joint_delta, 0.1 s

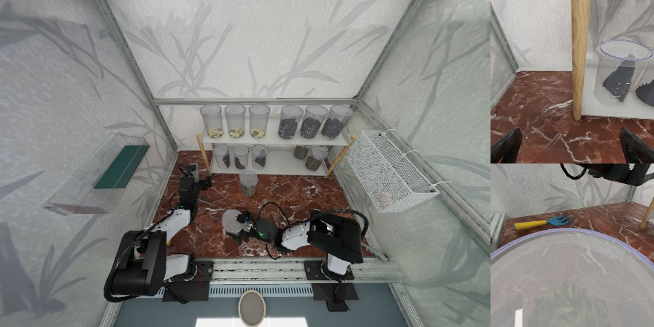R joints 67 108 32 61 0 -1, 174 118 87, 37 90 -25, 93 -38 0, 92. L joints -2 77 28 35 -4 -1, 402 300 170, 97 4 -26, 4 -100 0, 93. Camera -53 61 802, 64 0 -77, -1 -100 0

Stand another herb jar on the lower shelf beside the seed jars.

R503502500488504502501 L500500500500500500501
